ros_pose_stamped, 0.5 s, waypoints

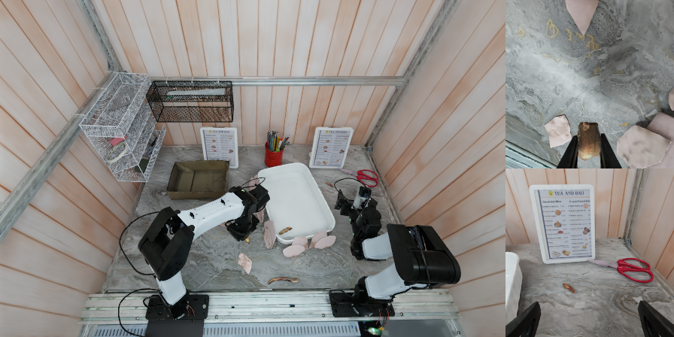R 363 -344 120, 98 -16 -14, -16 -99 -1, 94. L 222 87 69, -2 2 -100, 68 -73 -3, 21. Camera -110 52 879, 63 0 -78, -1 -100 -1
right_pose: {position: {x: 0.3635, y: -0.3441, z: 0.1203}, orientation: {x: 0.752, y: -0.064, z: 0.654, w: 0.051}}
right_gripper: {position: 0.0944}
left_pose: {position: {x: 0.2220, y: 0.0869, z: 0.0690}, orientation: {x: -0.929, y: -0.369, z: 0.007, w: 0.015}}
left_gripper: {position: 0.0209}

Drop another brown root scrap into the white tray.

right_pose: {position: {x: 0.3635, y: -0.3441, z: 0.1204}, orientation: {x: 0.752, y: -0.064, z: 0.654, w: 0.051}}
left_pose: {position: {x: 0.2640, y: -0.0045, z: 0.1518}, orientation: {x: -0.932, y: -0.361, z: -0.012, w: -0.032}}
left_gripper: {position: 0.0000}
